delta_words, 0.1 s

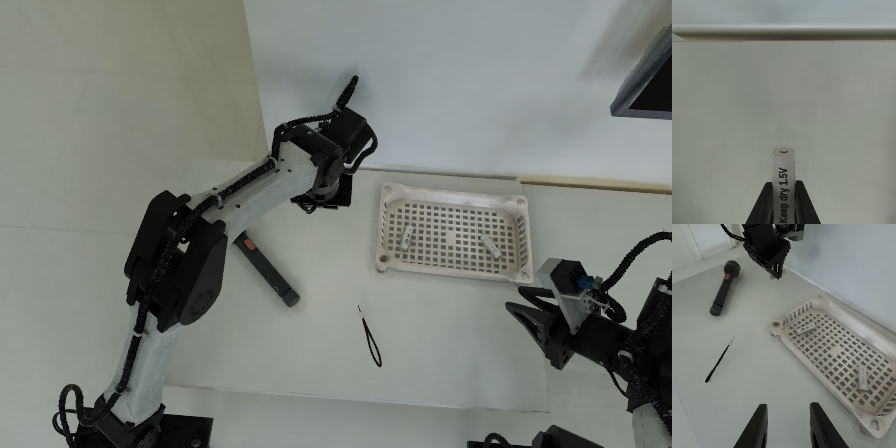R 274 677 234, -63 48 62, 70 1 71, 28. L -8 809 478, 1 95 31, 100 1 -6, 14. Camera 874, 2 89 46, 100 -2 0

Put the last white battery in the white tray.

R tipaway 0 close 1 L up 5 away 1 tipaway 1 close 5
